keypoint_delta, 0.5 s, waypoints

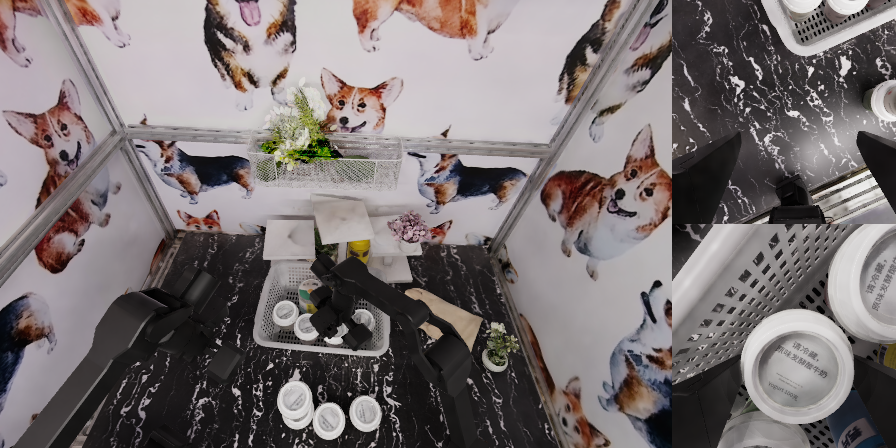R 23 818 387, -11 99 -9, -63 1 78, 71. L -233 650 263, 11 97 22, 88 1 -48, 82. Camera 893, 2 72 69, 100 -3 0

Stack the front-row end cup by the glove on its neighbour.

R500500500507501491493501509 L500500500496500502504500498
